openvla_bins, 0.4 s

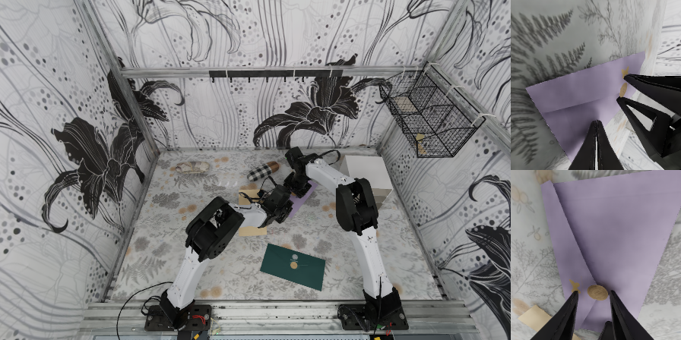R 166 98 1050, -8 51 86, 75 60 -28, 44. L 140 156 1012, 50 4 86, 48 -85 -24, 0. Camera 892, -2 -64 -77

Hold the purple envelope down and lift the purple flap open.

128 128 128 127 128 128 123 128 128 128 127 128 128 0
